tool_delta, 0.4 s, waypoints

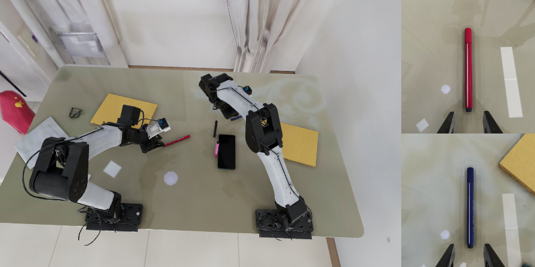R 161 803 565, 51 83 22, 40 0 -92, 32. L -158 815 419, 56 79 25, 40 0 -92, 30. Camera 869, 1 87 49, 100 -1 0

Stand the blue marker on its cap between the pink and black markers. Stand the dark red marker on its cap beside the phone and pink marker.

R493495535502499501499 L514491533504507500499
